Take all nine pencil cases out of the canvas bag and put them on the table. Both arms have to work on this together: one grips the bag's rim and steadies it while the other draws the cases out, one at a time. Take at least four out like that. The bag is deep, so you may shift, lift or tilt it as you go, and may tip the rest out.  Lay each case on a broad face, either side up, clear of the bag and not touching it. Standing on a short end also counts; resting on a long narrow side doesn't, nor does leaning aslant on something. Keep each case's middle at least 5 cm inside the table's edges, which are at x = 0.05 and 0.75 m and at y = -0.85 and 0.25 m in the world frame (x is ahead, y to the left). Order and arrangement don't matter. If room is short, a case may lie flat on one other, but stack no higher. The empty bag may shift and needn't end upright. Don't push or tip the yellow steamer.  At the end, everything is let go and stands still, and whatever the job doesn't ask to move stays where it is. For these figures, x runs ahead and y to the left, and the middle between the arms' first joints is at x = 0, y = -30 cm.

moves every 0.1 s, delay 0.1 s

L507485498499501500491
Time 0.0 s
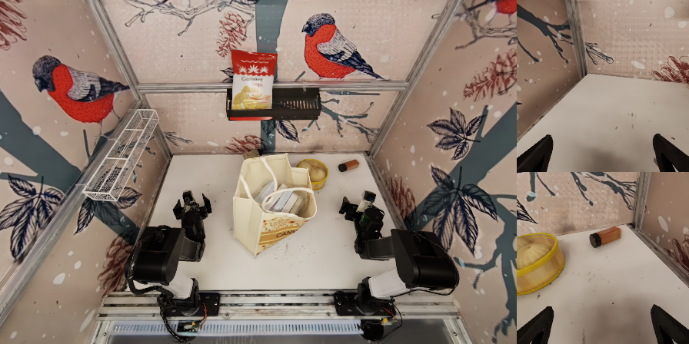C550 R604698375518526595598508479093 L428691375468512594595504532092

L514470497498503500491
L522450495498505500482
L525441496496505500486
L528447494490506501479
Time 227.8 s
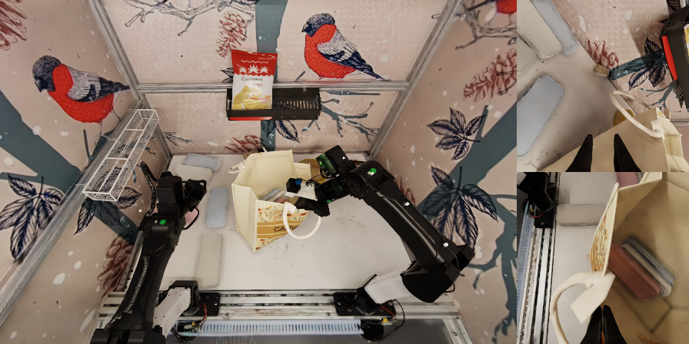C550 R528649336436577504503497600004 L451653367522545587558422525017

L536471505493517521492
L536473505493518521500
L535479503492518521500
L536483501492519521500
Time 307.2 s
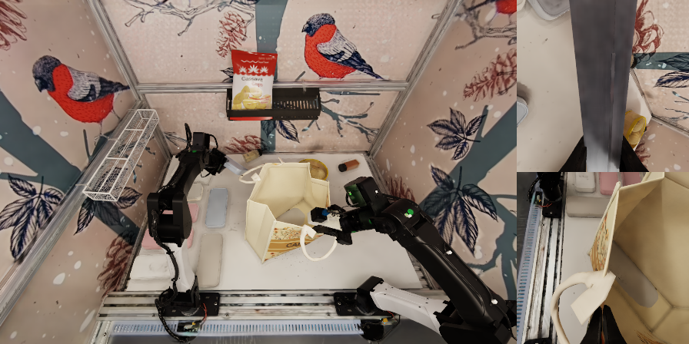C550 R540655320432572511504488599004 L464681414540573556548432555027

L520492520511502494500
L520494520511502495500
L521494521512502495500
L523497523513502494500
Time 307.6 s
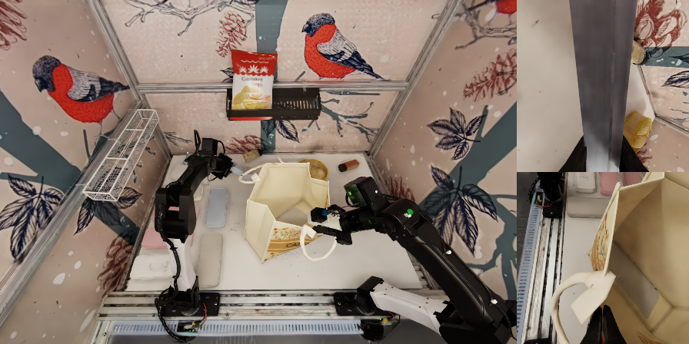C550 R540655319432572511504488599004 L470691415543574553546432557027

L519491521513501495500
L517494521513501495500
L514492522514501496500
L514492523514501496500
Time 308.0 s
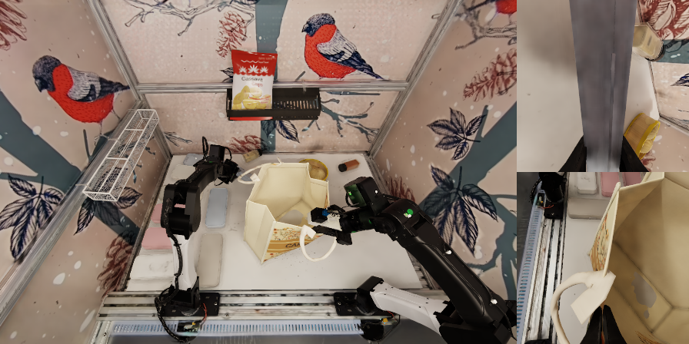C550 R540655319431572511503489599004 L476701416545574551545432558027

L511486522514501496500
L508484520514501497500
L504483519513500497500
L502487517512500498500
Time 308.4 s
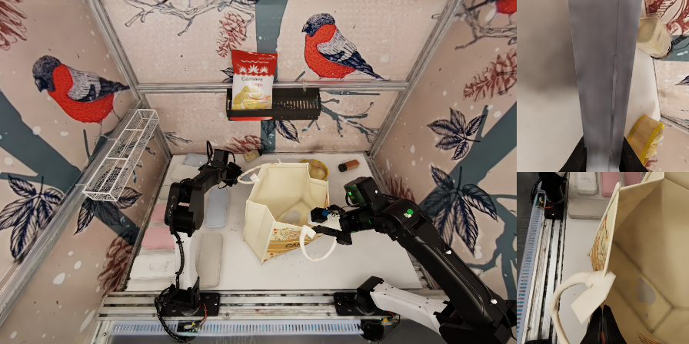C550 R540655319431572510503489599004 L479706417546572552545430556026

L502489516510500498500
L502491513509500498500
L501493511508500499500
L501496509507500499500
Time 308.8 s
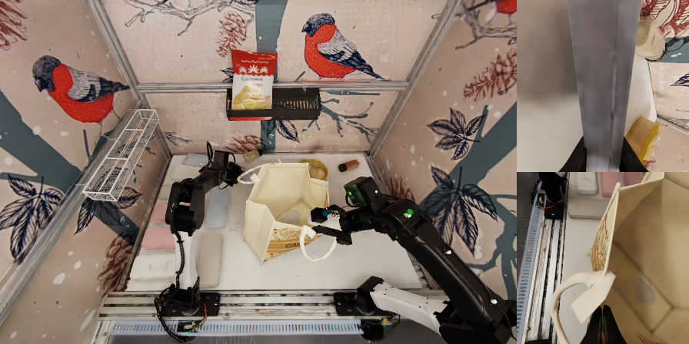C550 R540655319431572510503489599004 L480707420548568555543427553026

L500498508505500500500
L499501507505501500500
L499501506504501500500
L498501504503500501500
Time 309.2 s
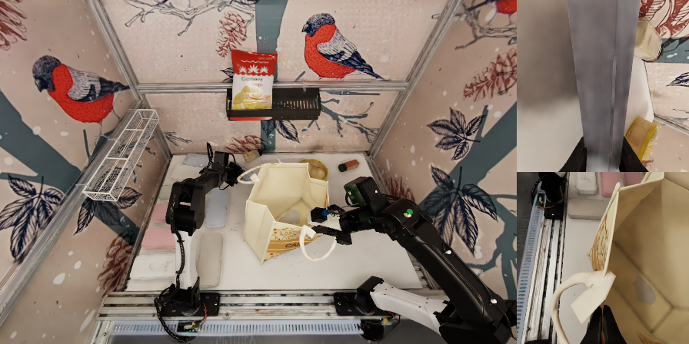C550 R540655319431572511503489599004 L480707421549566557542425551026

L497500503
L497500503
L497500503
L497500503
L497500503
L497500503
L497500502
R501500501501500500522 L497500502502500502540
